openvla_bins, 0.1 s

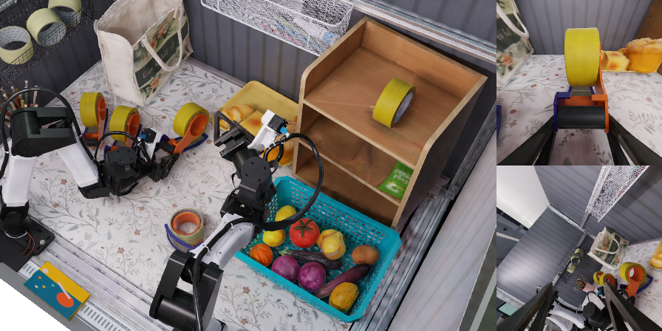R -46 -97 1179, -41 -83 37, 41 19 89, 71. L -228 -40 1517, 63 -45 64, 77 49 -41, 60. Camera 1248, -1 -59 -81

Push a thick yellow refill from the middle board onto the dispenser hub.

128 128 128 128 128 128 204 128 127 128 129 128 127 55
